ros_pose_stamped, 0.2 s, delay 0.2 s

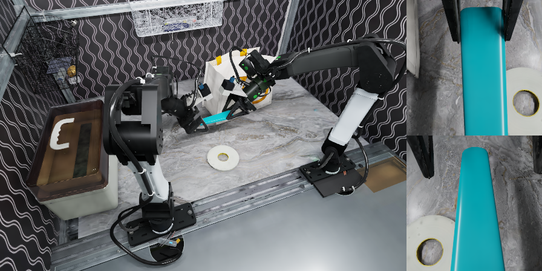R 250 -9 154, -1 76 -66, 100 -1 -2, 37. L 255 93 152, 1 -72 -69, -100 -1 0, 95. Camera -315 287 688, 66 -24 -72, -34 -94 0
right_pose: {position: {x: 0.2500, y: -0.0092, z: 0.1545}, orientation: {x: -0.648, y: -0.638, z: -0.289, w: 0.298}}
right_gripper: {position: 0.0371}
left_pose: {position: {x: 0.2545, y: 0.0933, z: 0.1515}, orientation: {x: 0.655, y: -0.646, z: 0.278, w: 0.276}}
left_gripper: {position: 0.0946}

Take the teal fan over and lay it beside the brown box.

right_pose: {position: {x: 0.2501, y: -0.0091, z: 0.1546}, orientation: {x: -0.647, y: -0.639, z: -0.290, w: 0.299}}
right_gripper: {position: 0.0000}
left_pose: {position: {x: 0.2525, y: 0.0926, z: 0.1524}, orientation: {x: 0.654, y: -0.645, z: 0.277, w: 0.282}}
